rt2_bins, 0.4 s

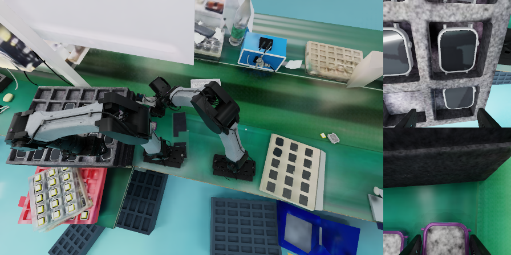R 207 284 37, -6 63 -78, 100 8 -2, 54. L -63 395 180, 1 -11 -99, 15 -98 11, 68. Camera -120 14 765, 34 6 -94, 17 -98 0

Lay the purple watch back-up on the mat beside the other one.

0 128 128 128 128 128 128 122 128 128 128 128 128 129 71
